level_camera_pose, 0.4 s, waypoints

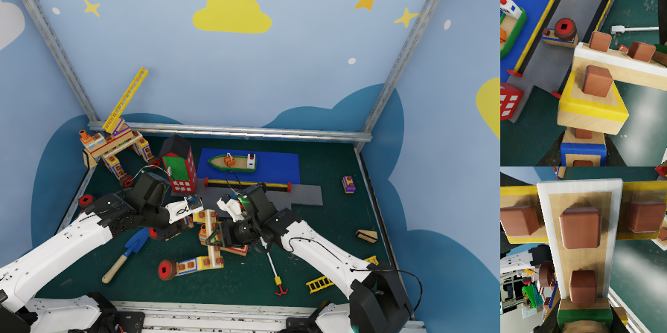R -76 721 304, -81 58 -7, 54 79 31, 31. L -164 720 360, 49 83 28, 36 10 -93, 31. Camera 901, 3 78 62, 100 -3 0
R481680326419558493554579531031 L459680340549583528536510407031

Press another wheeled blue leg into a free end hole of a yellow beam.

R481680326419558494554579531000 L460678341550581531538512408000
